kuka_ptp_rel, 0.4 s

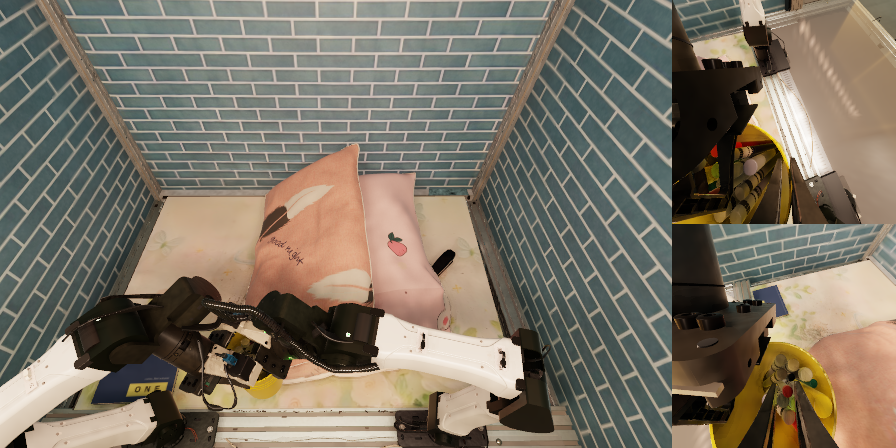R joints 76 81 78 -40 1 2, 102 87 265, 19 71 -68, 96 -27 -1, 20. L joints -53 55 67 -76 34 50, 39 96 257, -22 -63 -74, -94 34 -2, 8. Camera -118 -61 883, 64 -1 -77, -1 -100 0

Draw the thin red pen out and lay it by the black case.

R: PTP_REL {A1 0.03, A2 0.02, A3 -0.62, A4 0.65, A5 -0.09, A6 -0.14}
R: GRIP(9.0)
L: PTP_REL {A1 0.00, A2 0.02, A3 0.06, A4 -0.04, A5 0.00, A6 0.00}
L: GRIP(0.0)
